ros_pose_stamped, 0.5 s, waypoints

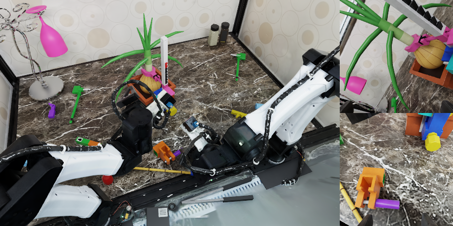R 88 -15 107, 75 30 -59, 41 -91 5, 55. L 257 90 190, 97 -23 -9, -20 -50 -85, 94. Camera -237 166 730, 59 -21 -78, -34 -94 0
right_pose: {position: {x: 0.0885, y: -0.0148, z: 0.1067}, orientation: {x: -0.871, y: -0.196, z: -0.445, w: 0.072}}
right_gripper: {position: 0.0550}
left_pose: {position: {x: 0.2568, y: 0.0899, z: 0.1902}, orientation: {x: -0.599, y: 0.431, z: -0.624, w: 0.257}}
left_gripper: {position: 0.0942}

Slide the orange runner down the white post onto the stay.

right_pose: {position: {x: 0.0729, y: 0.0308, z: 0.0907}, orientation: {x: -0.853, y: -0.149, z: -0.494, w: 0.077}}
right_gripper: {position: 0.0543}
left_pose: {position: {x: 0.2512, y: 0.1481, z: 0.1870}, orientation: {x: -0.718, y: 0.349, z: -0.564, w: 0.210}}
left_gripper: {position: 0.0948}
